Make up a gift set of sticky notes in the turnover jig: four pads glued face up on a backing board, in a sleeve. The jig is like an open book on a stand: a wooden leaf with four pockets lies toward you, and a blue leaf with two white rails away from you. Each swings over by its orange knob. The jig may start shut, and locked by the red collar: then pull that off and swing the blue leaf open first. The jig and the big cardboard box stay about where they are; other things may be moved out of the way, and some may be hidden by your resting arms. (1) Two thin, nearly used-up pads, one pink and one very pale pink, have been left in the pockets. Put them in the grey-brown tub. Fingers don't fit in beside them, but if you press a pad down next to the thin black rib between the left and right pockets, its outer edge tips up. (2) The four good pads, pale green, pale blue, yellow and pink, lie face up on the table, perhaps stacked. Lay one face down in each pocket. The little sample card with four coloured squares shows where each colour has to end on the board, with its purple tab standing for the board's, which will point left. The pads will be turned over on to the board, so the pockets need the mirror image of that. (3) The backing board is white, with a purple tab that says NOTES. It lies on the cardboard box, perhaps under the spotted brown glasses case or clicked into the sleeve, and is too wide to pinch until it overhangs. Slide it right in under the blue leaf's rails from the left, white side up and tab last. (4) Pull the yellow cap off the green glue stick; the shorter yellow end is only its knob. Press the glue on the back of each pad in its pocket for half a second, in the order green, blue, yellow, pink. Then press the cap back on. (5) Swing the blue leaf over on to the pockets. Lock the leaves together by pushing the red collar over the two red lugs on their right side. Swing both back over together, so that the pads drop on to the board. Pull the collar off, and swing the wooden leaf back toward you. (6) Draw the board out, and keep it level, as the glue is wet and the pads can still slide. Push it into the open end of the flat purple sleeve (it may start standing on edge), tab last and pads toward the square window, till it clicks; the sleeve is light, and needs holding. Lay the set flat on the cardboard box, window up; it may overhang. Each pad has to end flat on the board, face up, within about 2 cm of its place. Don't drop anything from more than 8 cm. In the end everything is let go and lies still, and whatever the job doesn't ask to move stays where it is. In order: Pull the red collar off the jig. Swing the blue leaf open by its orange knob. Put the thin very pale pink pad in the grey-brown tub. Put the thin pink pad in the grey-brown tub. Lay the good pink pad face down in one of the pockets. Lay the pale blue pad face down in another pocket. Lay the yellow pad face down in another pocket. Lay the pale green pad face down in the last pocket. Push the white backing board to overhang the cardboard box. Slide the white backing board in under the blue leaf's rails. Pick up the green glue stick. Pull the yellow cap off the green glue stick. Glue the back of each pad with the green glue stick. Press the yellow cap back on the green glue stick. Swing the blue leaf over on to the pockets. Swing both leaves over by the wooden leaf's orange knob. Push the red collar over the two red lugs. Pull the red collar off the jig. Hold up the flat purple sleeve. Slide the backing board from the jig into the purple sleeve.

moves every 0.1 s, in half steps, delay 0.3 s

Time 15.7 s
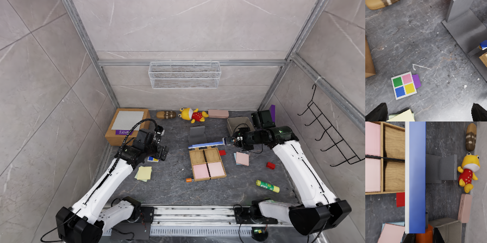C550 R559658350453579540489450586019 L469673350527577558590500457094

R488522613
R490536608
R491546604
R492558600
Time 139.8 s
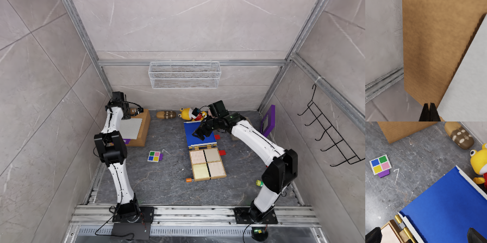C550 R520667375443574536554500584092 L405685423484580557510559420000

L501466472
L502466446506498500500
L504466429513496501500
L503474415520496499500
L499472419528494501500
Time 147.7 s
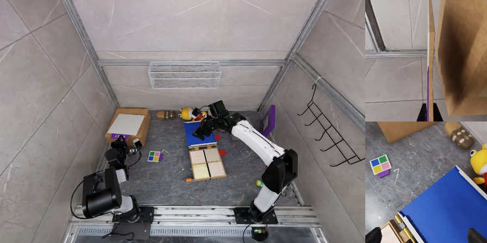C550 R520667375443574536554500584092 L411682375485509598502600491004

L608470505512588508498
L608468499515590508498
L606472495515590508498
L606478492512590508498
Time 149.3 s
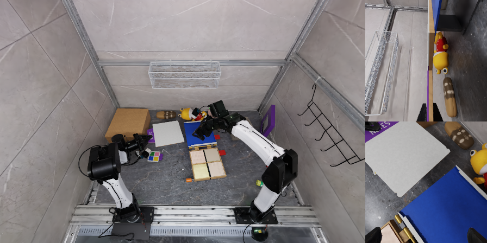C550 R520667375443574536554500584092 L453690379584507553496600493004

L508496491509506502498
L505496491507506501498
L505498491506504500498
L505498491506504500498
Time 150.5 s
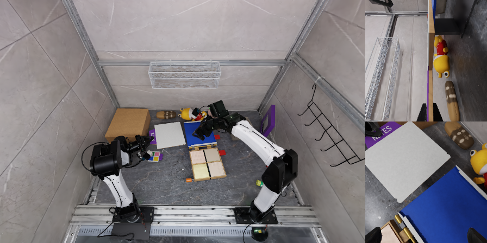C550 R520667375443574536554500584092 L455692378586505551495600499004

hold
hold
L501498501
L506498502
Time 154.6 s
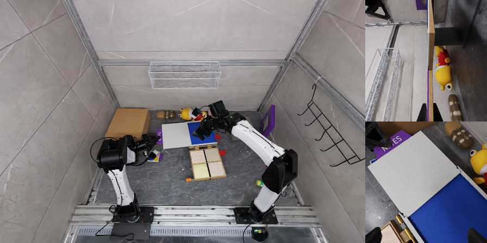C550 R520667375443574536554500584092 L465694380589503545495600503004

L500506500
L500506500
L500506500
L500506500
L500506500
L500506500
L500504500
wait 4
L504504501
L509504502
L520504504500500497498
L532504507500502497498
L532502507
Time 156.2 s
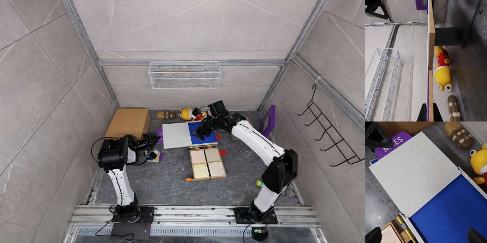C550 R520667375443574536554500584092 L466695381590503544496600502004

L529500507503502497498
L533502505
L537502506504500496498
L540500506
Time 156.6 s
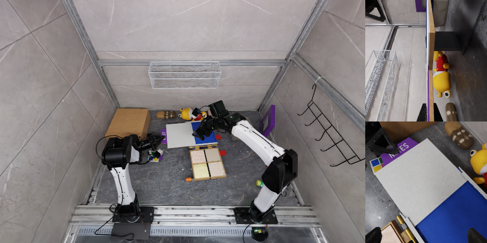C550 R520667375443574536554500584092 L471696382590503543497600499004

L543500506
L546498506503498497498
L547500507
L547500507
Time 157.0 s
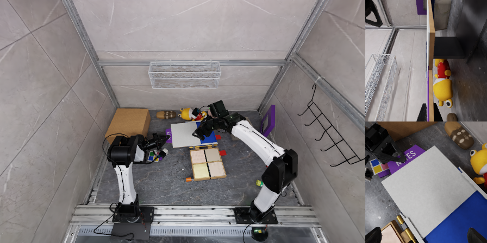C550 R520667375443574536554500584092 L479697383591501542499600500004

L546500506
L546500506
L547500507
L547500507
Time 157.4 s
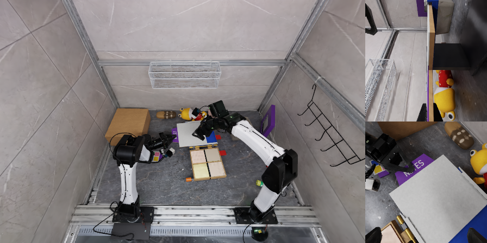C550 R520667375443574536554500584092 L490697384591500542500600500004

L547500507
L534500506
L523500504501498499498
L513502503
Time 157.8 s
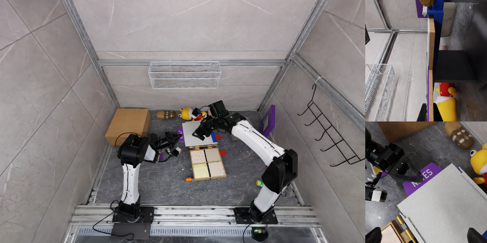C550 R520667375443574536554500584092 L499697385591500542500600500004

L509500502
L506500502
L506500500
L506500500
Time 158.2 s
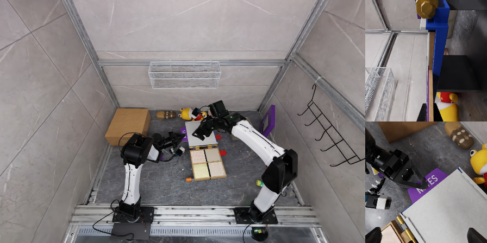C550 R520667375443574536554500584092 L504697386591500542500600500004

L506500500
L506500500
L504500501
L504500501
L504500501
L506500500
L506500500
L506500500
L504500501
L506500500
L506500500
L504500501
R519506503496510499472 L504500501501500499534
R537512506490520499472 L506500500501500499534
R586526509477544501485 L501496501504500498522
R628538509466564502500 L482472514513496498500
R659540499459582504500 L472472507513496498500
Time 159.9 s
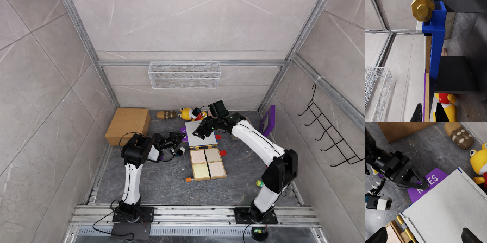C550 R520667376444574537555501583073 L505699385591502541499600497025

R667534490458592505500 L463472502513496498500
R664536472458596508500 L440474484513498498500
R661540460458600508500 L423474464513500498500
R657546447459602510500 L418460448501500496500
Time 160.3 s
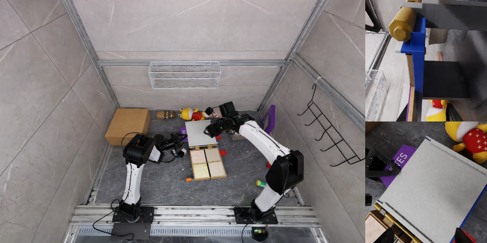C550 R540674379456580540578513561065 L506701385591503541499600495037

R651546438459602510500 L421446441490498494500
R643546426462602509500 L442422433470494489500
R637544418464604511500 L459402429457490486500
R628544407465604509500 L461392423438482480529
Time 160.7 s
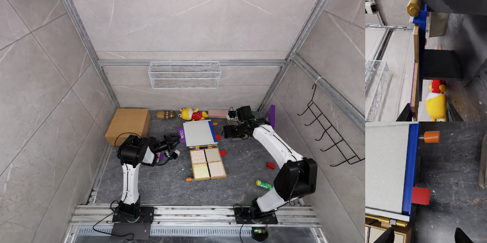C550 R566681374473587541596524511065 L494700381589504545500600492037

R621544399466606508500 L456402423418472478529
R610544391466606508500 L449424425402464478515
R602546382468606506500 L448448430390458477500
R592544375469606505500 L449480434380452479500
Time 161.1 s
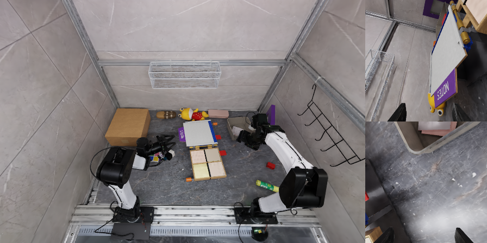C550 R588688363488593535586527457065 L487682369587506548508596474058

R581544369469606505500 L453494442377448479500
R570542364470606503500 L457502449380442482500
R561542359470608503500 L460510449384438483500
R545542358470604500500 L463520454392432487500
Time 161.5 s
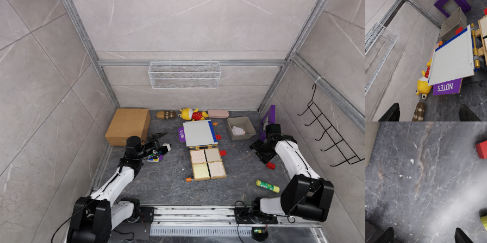C550 R605695347500597524550521416065 L480665359578518560527576441065

R535540360470602500500 L462522461399426488500
R520530387474582499500 L463528473409418491500
R511522409477562499500 L465530485418410497500
R502510440483536498500 L468536493433416500500
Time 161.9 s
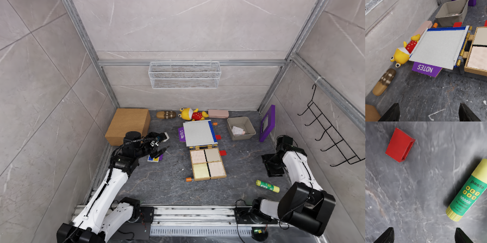C550 R614701331506599513505512401065 L477662353566542562549539422065

R499506459486522498500 L469532502449422503500
R495504469489510498500 L468518503472442502500
R495504472489506498500 L473500506489460501500
R495504472490504499500 L481486507501478499500
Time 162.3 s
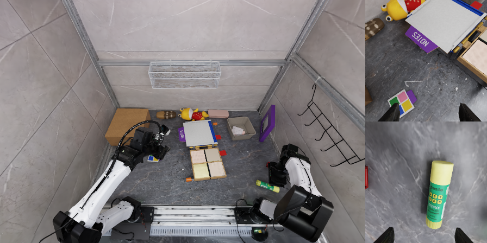C550 R617705319508600502469505405065 L476667349542571556578504438065

R495502472490502499500 L491478508507488498500
R494502476490502499500 L495476509510494498500
R496500483493502499500 L498476509510498498500
R498502490 L501478508510500498500
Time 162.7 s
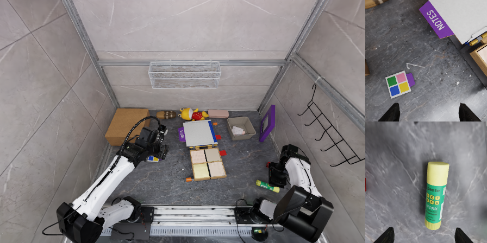C550 R618705318509600501467504406065 L473671349529579554589499454065

R498500496 L500480506508500497500
R500500500 L502484504507500498500
L502486504507502498500
L502492504
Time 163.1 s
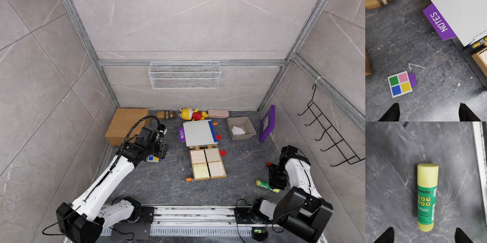C550 R617705315509600497465500406065 L472670349528579555590499456065

L503496503
hold
hold
hold
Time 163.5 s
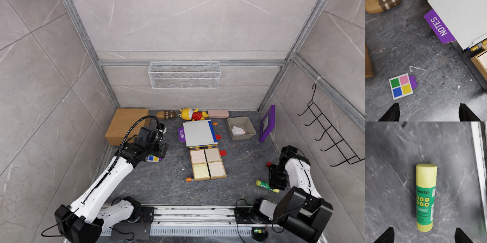C550 R617705315509600497465500406065 L472668350528577558590499456065

hold
L501504499
hold
L501504499
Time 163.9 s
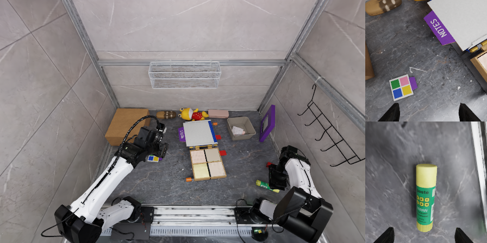C550 R617705315509600497465500406065 L473668350529576558590500456065

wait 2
R501510501 L512496505502500491500
R501520501501502501500 L522490511506502481500
R501544499501504501500 L553470528516508455500
R503564497500508500500 L579456541524514433500
R504572498501508501500 L605438550533524414500
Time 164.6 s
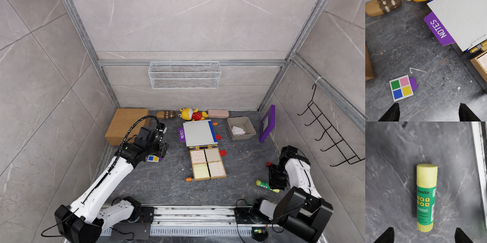C550 R617705315509600497465500406065 L473667351529575559590500456065

R510570504503506500500 L617418561538532406500
R513556509504506498500 L627400565542544401500
R513546512505504497500 L633390567546552402500
R511530512507502498500 L633386561550562411500
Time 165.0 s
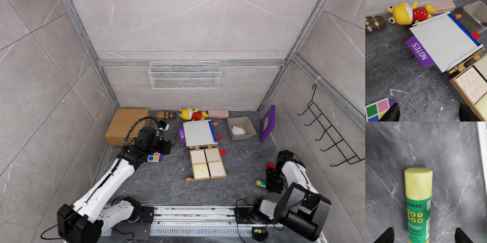C550 R616715313508600495464498407065 L484665356552558563584480449065

R508520509 L629378553553570416500
R505512507 L621370541559574427500
R500508503 L613356533565576435500
R499508499 L603354519568574448500
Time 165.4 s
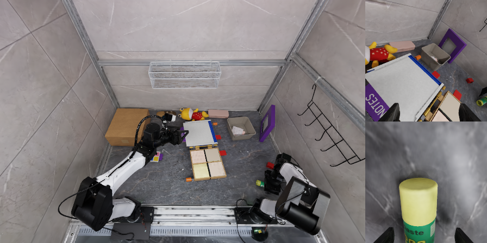C550 R618721313509600496462500407065 L504658369582519555557458429065

R497508497 L593370510567574461500
R496508496497500503460 L582404498558566477500
R496508496497500503460 L568438496546556490500
R497504497499500501460 L542476492527538500500
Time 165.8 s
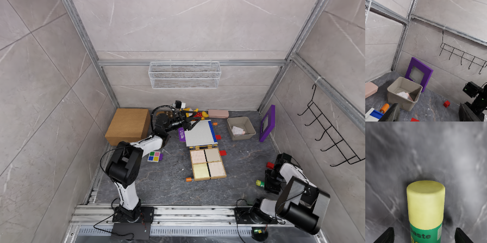C550 R619721314510599498462502408065 L523643382595481525518468407065

R499504499499500501470 L525498496512526505500
R499492499499500501470 L513516498499514507500
R499480499499500501470 L509524502495508506500
R493450505501498499490 L507528507490506505500
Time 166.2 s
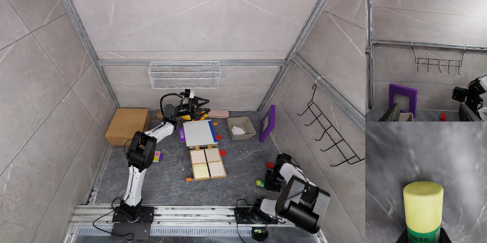C550 R618722314510600497462501408030 L533629383595469493491495401065

R489422509504496496490 L508528509489504506500
R470392540517488478490 L508528512489504506500
R448380561523482465490 L509528514489502506500
R427376574531482456490 L509526514489502504500
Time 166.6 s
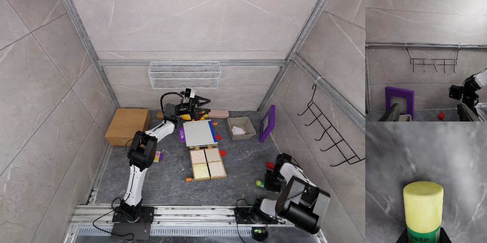C550 R618720314509600497462500407030 L533628381594469488487499401065

R430376577541488451490 L506518511492500503500
R434374581551496452490 L503506505
R442368587560502454490
R446362594570504460490 L499494499
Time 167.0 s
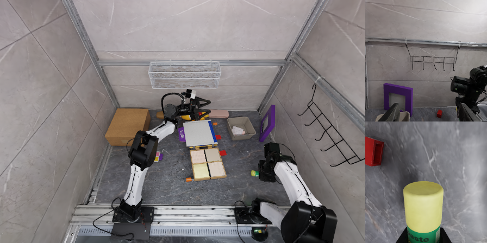C550 R606703326522596515482519403030 L534631383595471488486495401065

R447358600576504466490 L499492499
R443354604582504474490 L497492497
R437348610587502481490 L497492497
R432340616590502492490 L497492497
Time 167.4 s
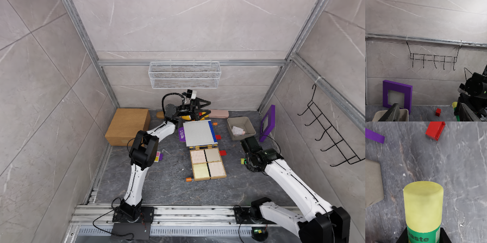C550 R591687338536584541500544410030 L535632383595472489486492401065

R428336615592500501490 L497492497
R422330615593498510490 L499492499
R415324614593494518490 L499494499
R411318613592494528490 L499492499
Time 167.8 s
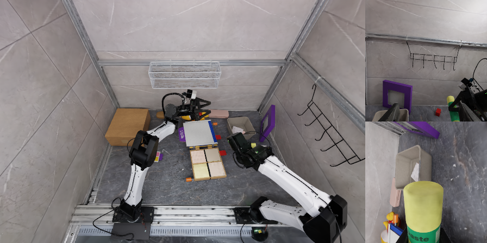C550 R579671353539561569509572431030 L535632383595472489486492401065

R409312609590492537490 L499494499
R420324590580492539490 L499494499
R434338572569492540490 L499494499
R459372541552494532490 L499494499
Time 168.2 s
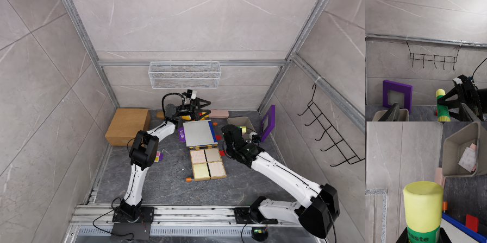C550 R566655370531535588507592461030 L535632383595472489486492401065

R471400520538496523490 L499494499
R485426505526498515490 L499494499
R489438501519498512490 L499494499
R490444499518498510490 L499494499
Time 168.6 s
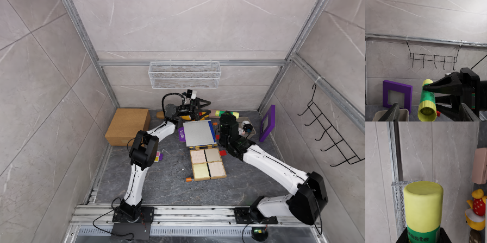C550 R557641382525516595495599485030 L535632383595472489486493401065

R491446498516498509490 L499496499
R491448498516498509490 L499496499
R493456496512498508490 L499496499
R497470497509500505490 L499496499
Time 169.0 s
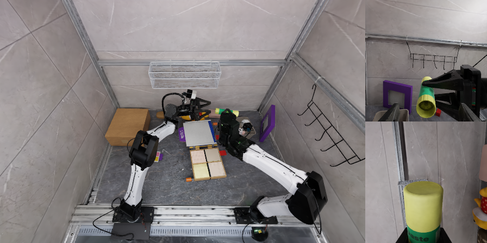C550 R557639382525513596493599489030 L535632383595472489486493401065

R500484497 L499496499
R503494497 L499496499
R503498497 L499496499
L499496499
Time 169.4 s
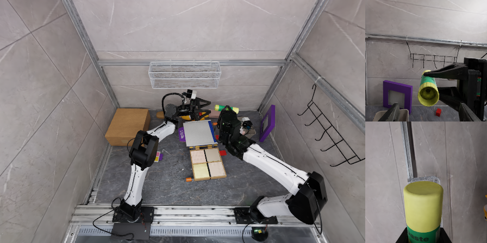C550 R555633382523508597490599494030 L535632383595472489486493401065

hold
hold
hold
hold
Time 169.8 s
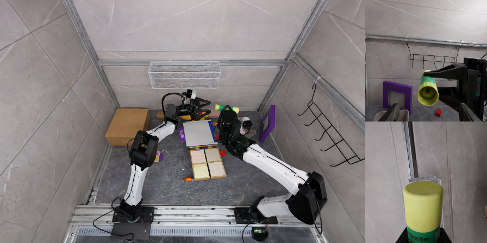C550 R555633382524508597490599495030 L535632383595471488486493401065

L511502499
L521502497
L548502497
L573504496499498499500
L585512498
L590532507492496503500
L569552521489496506500
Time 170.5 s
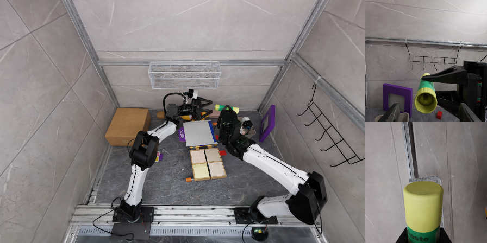C550 R555633382524508597490599495030 L538629381595470488486496401065

R499504501 L553566534486494509500
R493510505 L543572527485498511500
R492510506497494497490 L537570519485502511500
R490510505497494497490 L533564514488504511500
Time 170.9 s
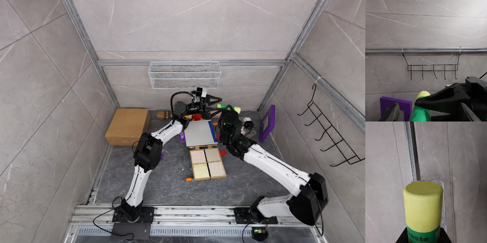C550 R557631381526507596489599496030 L547623379593467488487501401065

R493510505 L533564511488504511500
R493508505 L532564509488506511460
R493508505 L533564508488506511460
R497508503 L527558508489506509460
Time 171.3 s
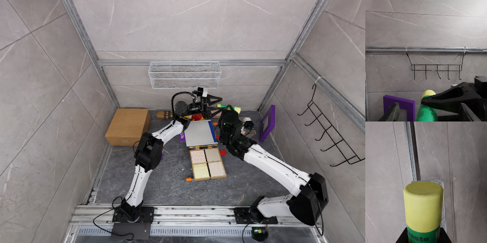C550 R557631381526507596489599496030 L548624380594466491490500401065

L517546502494506510471
R496496499503500503524 L516540500494506510472
R496496499503500503524 L514538499495506509472
R496496499503494503521 L513534498495504509472
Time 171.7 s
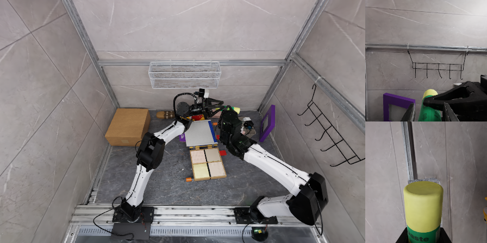C550 R557633382525509597491599494030 L550627382594466492490497400029

R503494500504492504500 L500514503
R508482497509478508500 L493502505
R517476496512470508500 L492496503
R525470493513464509500 L490488502
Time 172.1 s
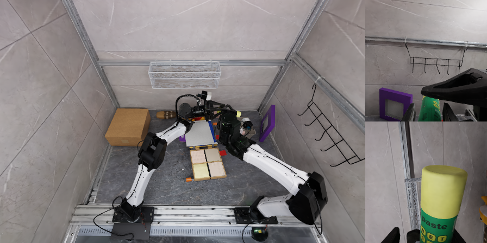C550 R555635382523510597492599491053 L553632381595470490488494401029

R526466491515462508500 L490484502504498496490
R529464494515462508500 L489482504504498496490
R529464494517464507500 L489482501504498496490
R529464494516466506500 L491482498504498496490
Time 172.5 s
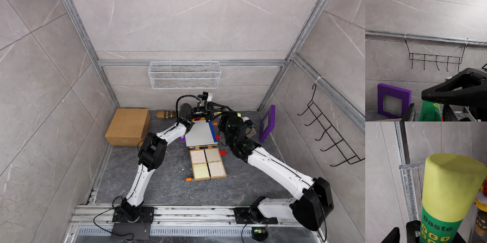C550 R554637382503511599492599489053 L553634381595472490487492401029

R528464493516468506500 L491484498
R526464491516468506500 L493484499
R526466491517468505500 L493486499
R525466490517468505500 L493488499
